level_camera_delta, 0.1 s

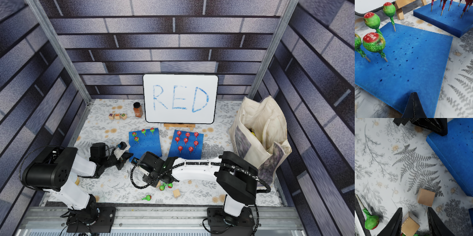R -137 790 308, -45 85 28, 42 -8 91, 36. L -255 843 435, 68 50 54, 60 5 -80, 0. Camera 873, 0 77 64, 100 0 0

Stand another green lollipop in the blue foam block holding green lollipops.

R507502462494495485499 L499512490493499501500
